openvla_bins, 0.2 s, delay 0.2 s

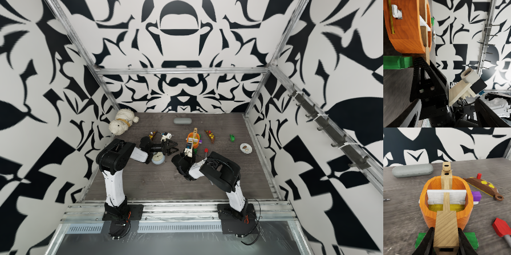R -5 146 835, 22 -56 80, 97 19 -14, 27. L -99 128 780, 100 -2 4, 2 -63 -78, 66. Camera 801, 1 -63 -78

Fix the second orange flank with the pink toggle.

129 128 128 128 129 128 129 128 128 128 128 128 128 187
